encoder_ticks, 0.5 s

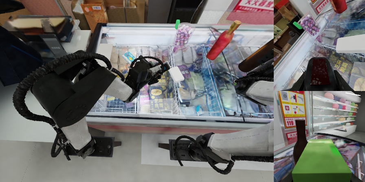R joints -35 96 39 63 23 -4, 337 -548 232, 52 -85 10, -85 -52 3, 57. L joints -39 112 41 53 -1 34, 382 -74 76, 75 -59 -30, -64 -54 -55, 43. Camera 23 10 545, 42 3 -90, 4 -100 -2
1652,3136,2493,2761,2314,1998,57,1606,3327,2519,2656,2040,2440,43

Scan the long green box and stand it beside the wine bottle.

1615,3277,2587,2865,2361,2001,47,1592,3332,2527,2653,2018,2429,20
